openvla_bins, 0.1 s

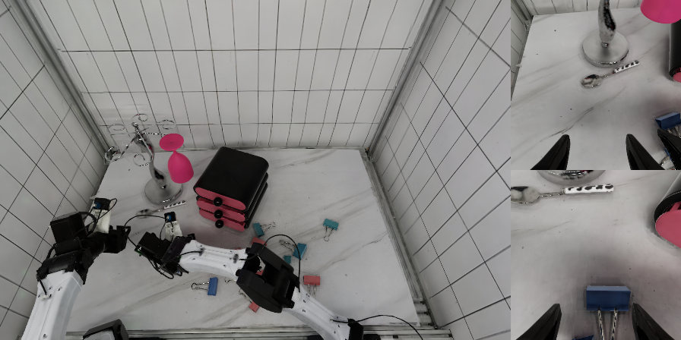R -248 240 919, -16 0 99, 97 -19 15, 67. L -407 176 831, 7 -15 99, 100 5 -6, 55. Camera 901, 0 -65 -76

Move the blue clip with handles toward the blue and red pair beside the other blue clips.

128 128 128 128 128 128 187 128 128 128 128 128 128 157
